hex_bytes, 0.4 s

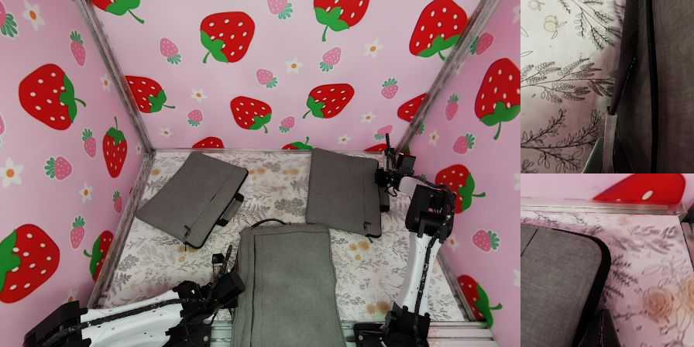R 548 866 745, 2 64 76, 100 -3 0, 0. L -81 858 245, 22 87 44, 97 -25 1, 6. Camera 879, 2 76 65, 100 -2 0

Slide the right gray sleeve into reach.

8057F780780A809808FFF800800800800800800FFF
